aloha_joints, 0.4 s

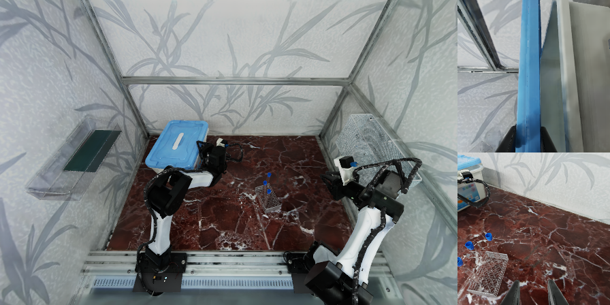R joints -42 52 60 -60 -58 -50, 238 -328 297, 82 41 -41, 46 -89 3, 25. L joints -33 116 67 46 -72 87, 478 182 204, 78 63 -3, -2 -2 -100, 20. Camera -144 33 884, 64 0 -77, 0 -100 0
[-0.579, 2.021, 1.163, 0.806, -1.257, 1.515, 0.21, -0.741, 0.902, 1.048, -1.046, -1.018, -0.869, 0.26]

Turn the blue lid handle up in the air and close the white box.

[-0.580, 2.015, 1.163, 0.818, -1.256, 1.520, 0.15, -0.742, 0.903, 1.047, -1.067, -1.026, -0.862, 0.27]
